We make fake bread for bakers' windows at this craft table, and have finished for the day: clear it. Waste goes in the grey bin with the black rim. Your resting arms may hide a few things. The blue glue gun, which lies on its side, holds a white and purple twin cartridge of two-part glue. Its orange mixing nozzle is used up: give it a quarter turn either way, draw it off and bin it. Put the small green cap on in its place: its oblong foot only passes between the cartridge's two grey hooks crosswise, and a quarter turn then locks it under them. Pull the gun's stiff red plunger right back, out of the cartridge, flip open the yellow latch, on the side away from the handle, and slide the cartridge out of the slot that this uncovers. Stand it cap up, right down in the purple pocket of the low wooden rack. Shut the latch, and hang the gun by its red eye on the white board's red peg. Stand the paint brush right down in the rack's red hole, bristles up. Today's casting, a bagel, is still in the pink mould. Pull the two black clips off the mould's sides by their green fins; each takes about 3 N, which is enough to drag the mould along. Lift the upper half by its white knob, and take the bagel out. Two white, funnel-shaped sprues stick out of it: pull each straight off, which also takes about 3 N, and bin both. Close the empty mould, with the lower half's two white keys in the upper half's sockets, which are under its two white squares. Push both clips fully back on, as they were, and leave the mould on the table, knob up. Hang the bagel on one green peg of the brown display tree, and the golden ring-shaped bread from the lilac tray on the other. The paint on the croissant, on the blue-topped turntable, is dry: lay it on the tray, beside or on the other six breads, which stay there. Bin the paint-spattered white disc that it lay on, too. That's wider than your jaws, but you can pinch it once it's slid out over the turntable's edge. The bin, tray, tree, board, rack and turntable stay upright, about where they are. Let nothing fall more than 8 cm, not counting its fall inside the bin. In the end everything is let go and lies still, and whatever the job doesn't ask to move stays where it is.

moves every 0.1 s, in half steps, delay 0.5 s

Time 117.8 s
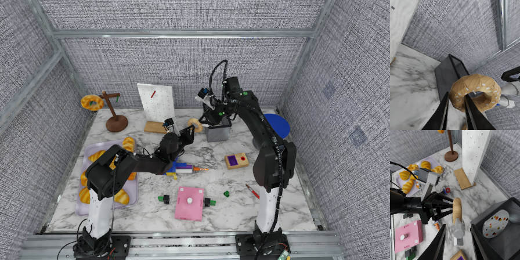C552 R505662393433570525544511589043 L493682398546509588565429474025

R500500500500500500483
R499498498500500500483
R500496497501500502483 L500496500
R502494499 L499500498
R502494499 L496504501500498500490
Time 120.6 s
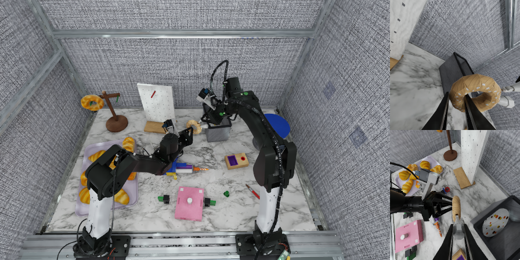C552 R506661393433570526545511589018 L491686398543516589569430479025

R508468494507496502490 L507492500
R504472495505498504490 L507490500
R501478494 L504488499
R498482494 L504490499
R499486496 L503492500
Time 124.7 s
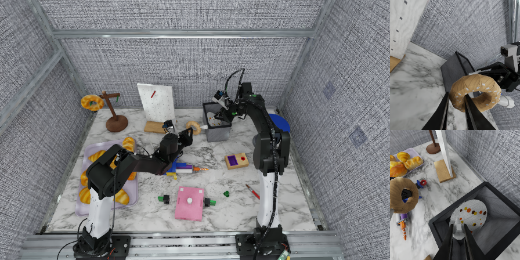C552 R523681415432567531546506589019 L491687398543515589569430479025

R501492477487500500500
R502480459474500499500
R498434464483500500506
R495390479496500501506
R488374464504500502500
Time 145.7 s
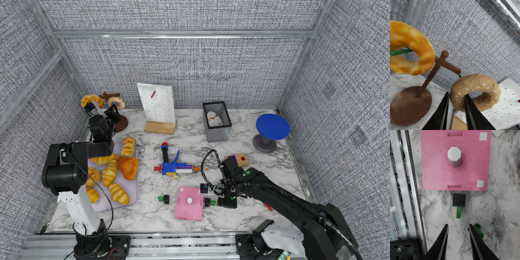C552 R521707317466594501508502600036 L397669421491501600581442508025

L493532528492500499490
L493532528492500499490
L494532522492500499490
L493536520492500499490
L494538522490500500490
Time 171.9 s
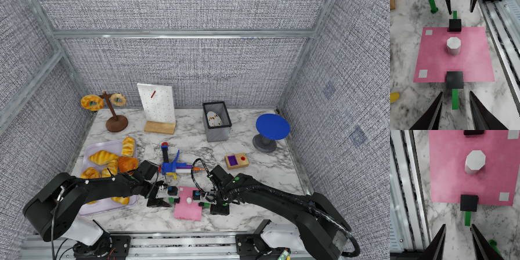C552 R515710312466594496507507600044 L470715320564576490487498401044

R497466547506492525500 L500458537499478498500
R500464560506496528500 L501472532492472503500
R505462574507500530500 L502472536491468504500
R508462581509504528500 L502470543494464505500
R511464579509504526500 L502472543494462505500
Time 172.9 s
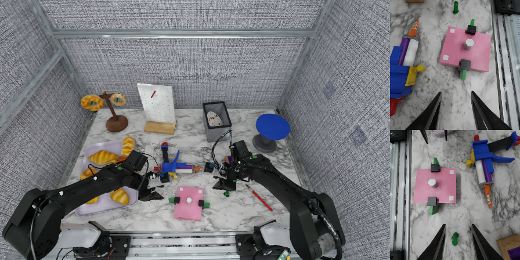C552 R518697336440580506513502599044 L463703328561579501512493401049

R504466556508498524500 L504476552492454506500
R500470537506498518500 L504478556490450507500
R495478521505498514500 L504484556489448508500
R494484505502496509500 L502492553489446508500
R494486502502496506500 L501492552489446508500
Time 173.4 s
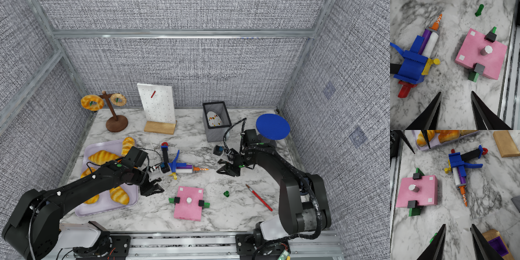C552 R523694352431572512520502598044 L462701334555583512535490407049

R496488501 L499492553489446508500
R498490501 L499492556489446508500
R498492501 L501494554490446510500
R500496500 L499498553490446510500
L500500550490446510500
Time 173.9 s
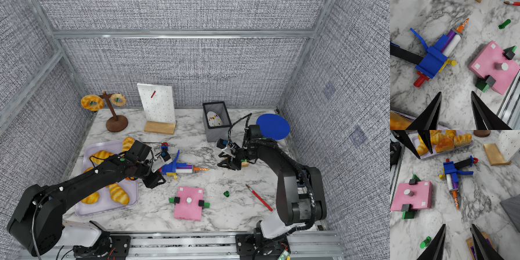C552 R523692357427567514519501598044 L462698342545587521561487422049

L498502551490444510500
L497504550490444510500
L499506548490446510500
L497508547490446510500
L497510547490446510500
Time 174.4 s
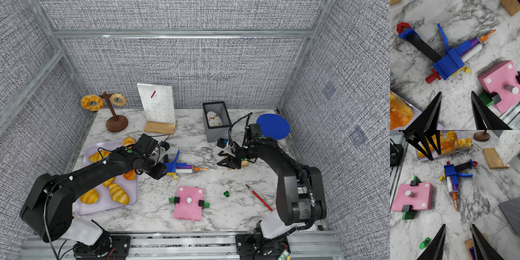C552 R523691357426566514518500598044 L461698351531591527583487445049

L496512545488444511500
L495514544488444511500
L495518544488448511500
L495518544491452512500
L494514532494464509500
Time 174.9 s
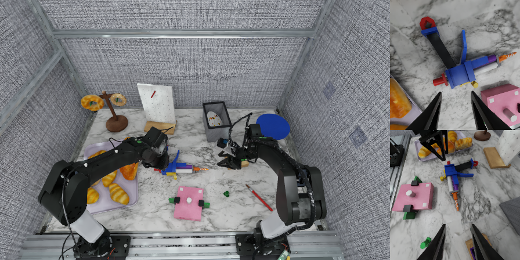C552 R523691357426566513518501598044 L461700360517595527596490474049

L494514529496470508500
L495514524496474508500
L499514528496476508500
L499516526498478507500
L495514521498482507500
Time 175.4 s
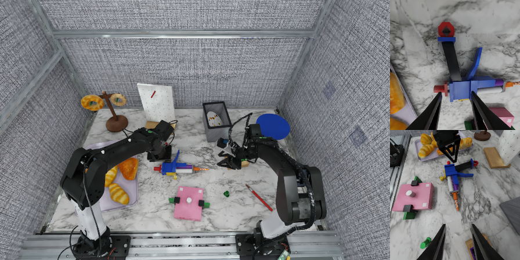C552 R523691357426566513518501598044 L461703368505597524600494501049

L494514519498482507500
L493514520498480507500
L492516523496478508500
L490514517496482508500
L491510512498486507500
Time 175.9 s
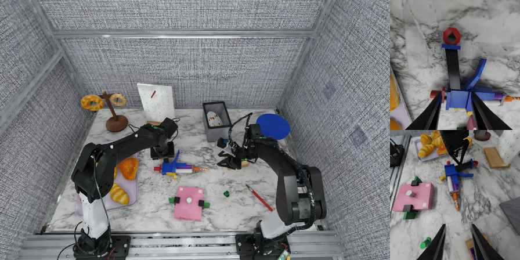C552 R523691357426566513518501598044 L462705371501598522599496513049

L489508506499490506500
L490506507499492506500
L493506508501494504500
L493506508501494504500
L493506508
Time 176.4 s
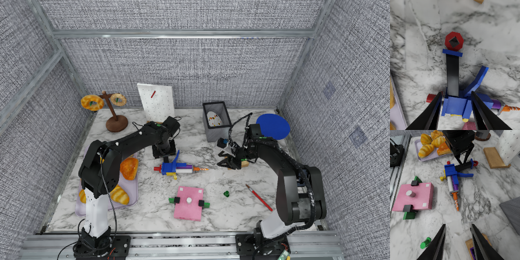C552 R523691357426566513518501598044 L462707374498598520598498520049

L495504506
L497502502
hold
hold
hold
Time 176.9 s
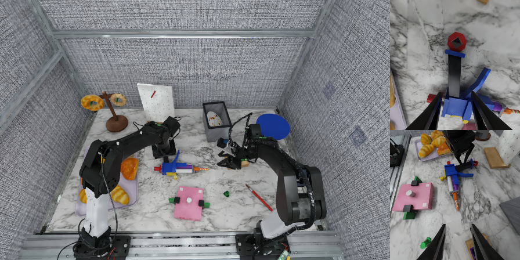C552 R523691357426566513518501598044 L462707374496598520597499523049

L502518503
L502532506
L501536504
L499540506
L497538502
L496538501
L496538498
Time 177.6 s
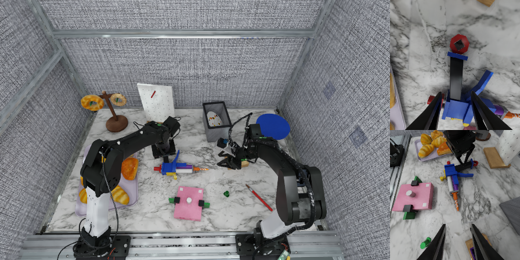C552 R523691357426566513518501598044 L461708375495598520597500524049

L496534498
L496532498
L496532498
L496532498
L495526496
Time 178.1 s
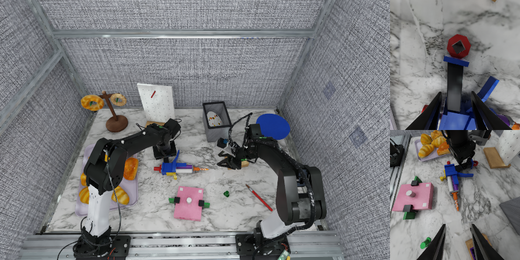C552 R523691357426566513518501598044 L461713376495598520597500524049

L495520494
L495516494
L495516494
L494516492
L494516492
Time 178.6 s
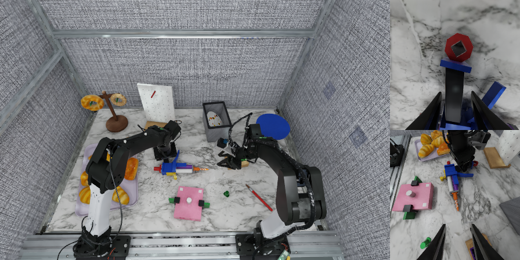C552 R523691357426566513518501598044 L462717377495598521597500525049

L495512494496504501460
L499506496497502500460
L502504499497502500469
L502502499499500498475
L502502499499500498475
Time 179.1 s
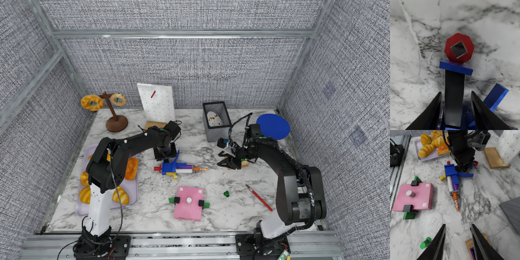C552 R523691357426566513518501598044 L461718377495598520597500525049

L502502499499500498475
hold
hold
hold
hold
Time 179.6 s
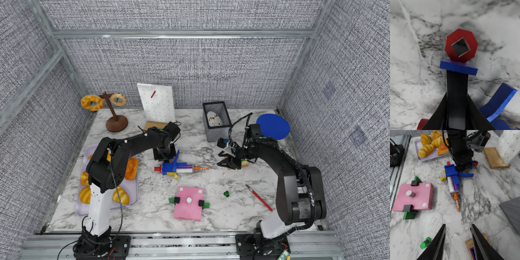C552 R523691357426566513518501598044 L461718377495598520597501523025

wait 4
L500482493496504501490
L498462487492510503490
R487504502 L514442505496518501490
R475508503500502500500 L528426524500522497490
R468512507 L542418543508524494490
R473514500 L535430537510518493490
R470524493 L528442524506518495490
R467530489494502499500 L521454512502518499490
R462534486494502499500 L522456513502518499490
R467528489 L524454515503516498490
R475526493 L520454510505512496490
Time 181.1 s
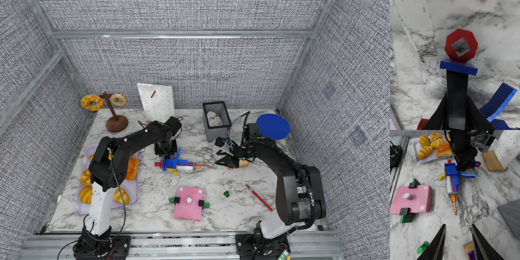C552 R520690359425564515518498598044 L464711381497598521599500514025

R479522495 L518458507505508496490
R480522497 L515462504505506496490
R481522494 L514464505506504495490
R481522494 L515464506506504495490
R482522493 L515464506508504494490
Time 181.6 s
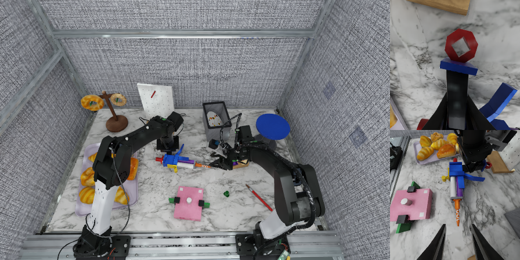C552 R514693357425564514518499598044 L466709383498598519600501506025

R487520492 L513464508506502495490
R494518492 L508470507506502495490
R497516492 L506474505505500496490
R498516491 L504480502
R497516490 L503482500
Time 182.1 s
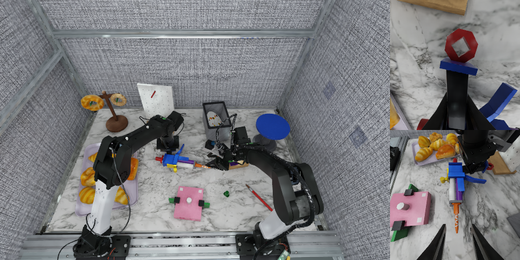C552 R510694358425564515518499598044 L466708383497598518600502504025

R497516490 L503484500
R498512491 L503486500
R499506496 L503488500
L503492500
hold
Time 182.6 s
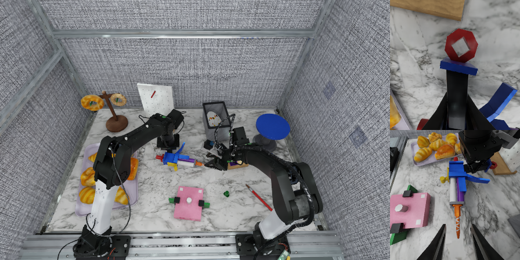C552 R510695358425564515519499598044 L467707384498598519600501504025

hold
hold
hold
hold
R489506516502498503493
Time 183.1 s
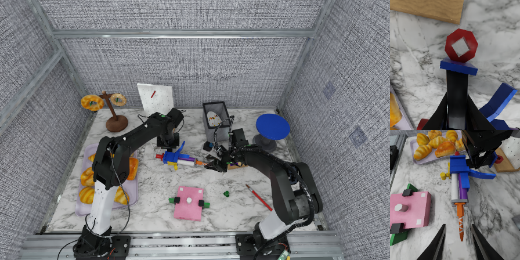C552 R510697357426565514519500598044 L467705384499598520600500504025

R479514533504500505493
R468528524501496504495
R460530513500494503500
R463516510502494503500
R471508514
R485500516
R492494516
R495492514
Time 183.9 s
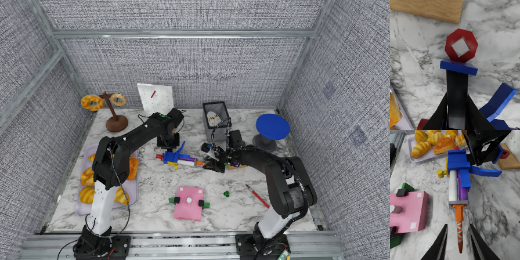C552 R506703358425566511518503598037 L467705384499598520600500504025

R497492512
R498494511
R497494510
R497494510
R499494508
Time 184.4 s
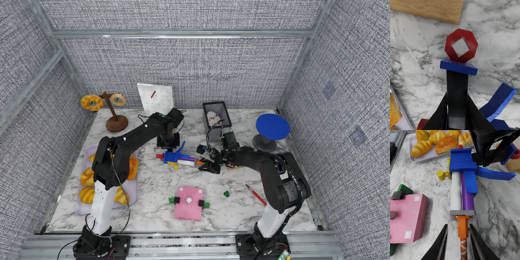C552 R503705358425565510516503599037 L467705384499598520600500504025

R498496504500502500464
R500498500500500500464
R500500500500500500485
R500500500500500500487
R500500500500500500487
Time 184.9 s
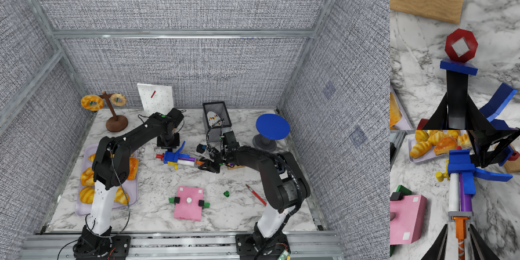C552 R502704359424564511516502599037 L467705384499598520600500504025

R500500500500500500487
R500500497496500501490 L502498506506500498490
R502500496493500500490 L504494512513500498490
R502502493486500501490 L506488515522500496490
R503502490480500503490 L509482518530500493490
R503498488472500506490 L508470521541500492490
R501496484467498509490 L509462523549498489490
R501494482461498511490 L510456520553498488490
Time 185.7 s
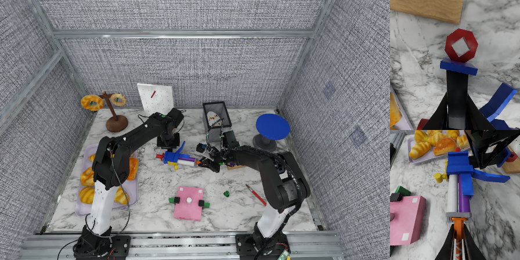C552 R502704360425565511517502599014 L467705384499598521600500504025

R502494483460498513490 L511454522555500487490
R504494482460500513490 L513454520555500487490
R504494482460500513490 L514452519555500487490
R504494482460500513490 L515450516556500486490
R505494484460500513490 L515448516559500486490
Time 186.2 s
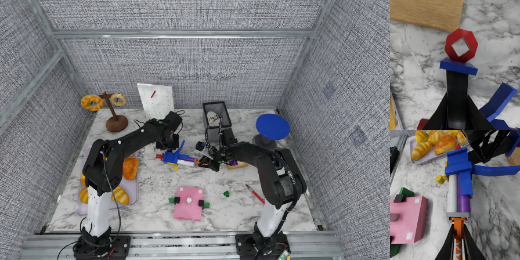C552 R502705360425566503516514598014 L466702384502592538600496504025

R505492484461500511490 L514444515559500486490
R505490484461500511490 L514442515559502486490
R506488485461502511490 L514440512561502485490
R505488486461502511490 L513438510562502484490
R506488488462500513490 L512440506561502485490
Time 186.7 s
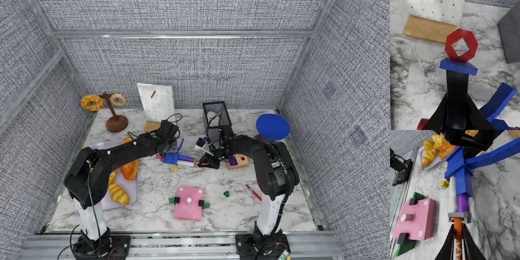C552 R502704359422562489515535593014 L466698383506579561600491503025

R506488491462500513490 L510440503558500484490
R505488494471502514490 L507452500548502487490
R506488495480502513490 L508464494538504491490
R508486497486502511490 L509468498530504493490
R506486501493502510490 L508468501522502493490
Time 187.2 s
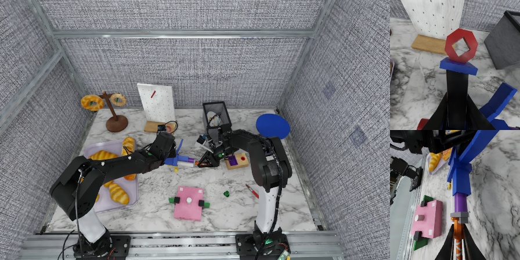C552 R502704358421557477515554583014 L466695381509560579599486499025

R506484501496502511490 L507470502518502494490
R504486499496502511490 L508474501516502495490
R510488497496502511490 L507474500515502494490
R515488496494502509490 L506476501515502494490
R518490497496502508490 L504478502514502495490
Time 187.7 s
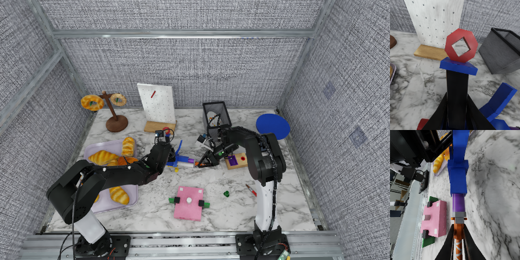C552 R502705359420552471514563577014 L466693379511547587599484496025

R520494497496502505490 L502482503510502497490
R528496497 L502484503508500497490
R531496495 L502488503
R530498493 L502490503
R524500492 L501494502
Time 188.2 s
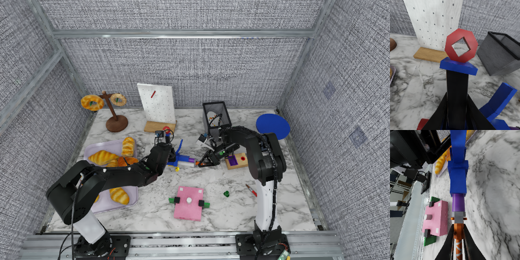C552 R502704358419550471512564576014 L466692379512544589598483495025

R520500490 L501496502
R517500482 L500496503
R520500480493498500490 L501496504
R522500479493498500490 L501496504
R517502480493498500490 L501496504
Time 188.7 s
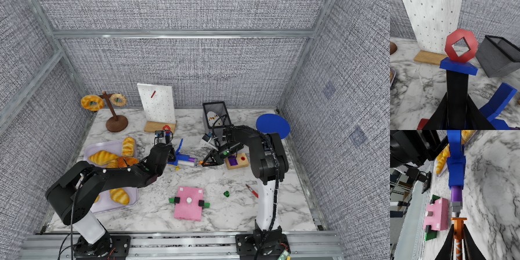C552 R507703359417549473513563577014 L467691379513541590598483494025

R512502479492498499490 L501496504
R507502480490498500490 L500496503
R506502481489500498490 L500498503
R506502481489500498490
R506502481490500500490
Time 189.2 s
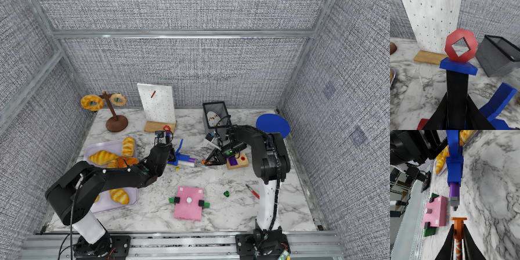C552 R510703359417549474512562578014 L467691379513541590598483494026

R505504484492500499490
R505504486493500500490
R503504488
R501502492
R499502496
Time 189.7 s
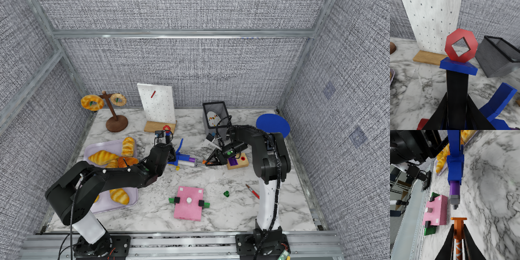C552 R510703359417549473511563577014 L467690379513541590598482494026

hold
hold
hold
R508488514501512492490
R517478527500526483490
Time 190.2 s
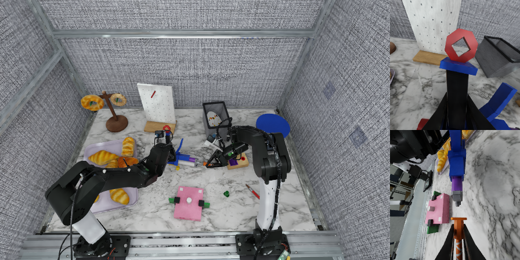C552 R511703357417548471512565575014 L467690379513541590598482494026

R529450543508536477490
R537420557521544472490
R538408571529546471490
R539414576529548471490
R536430583526550471490
R539438586526552471490
R536434595529552471490
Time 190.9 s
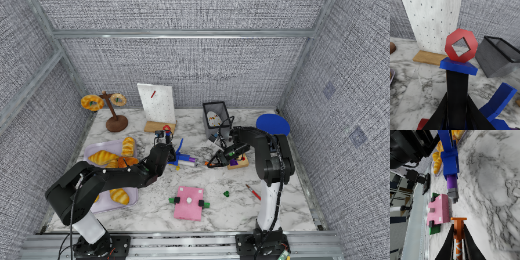C552 R514699359418554481526565572014 L467690379513541590598482494026

R535426604533552471490
R533422612536552471490
R532414621539552471490
R522424593535540479490
R519422596536540481490
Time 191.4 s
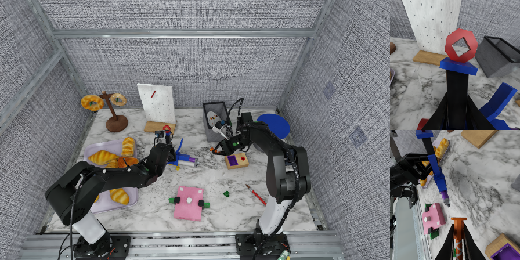C552 R519688369427568507554550568014 L467690379513541590598482494026

R521426602537542480490
R515426594535536484490
R515426604537536483490
R517438610536540481490
R518444621535544479490
